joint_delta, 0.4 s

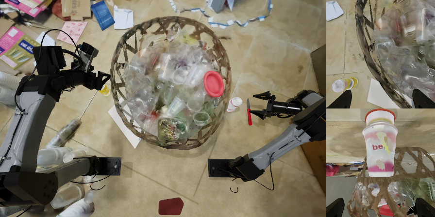R joints -48 151 102 -81 -50 45, 324 -477 157, 29 82 -50, -93 36 3, 92. L joints 3 83 71 -43 24 23, 375 263 401, 55 -38 -74, -49 -87 8, 82. Camera 82 2 964, 25 1 -97, 1 -100 -1

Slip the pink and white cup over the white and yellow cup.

done
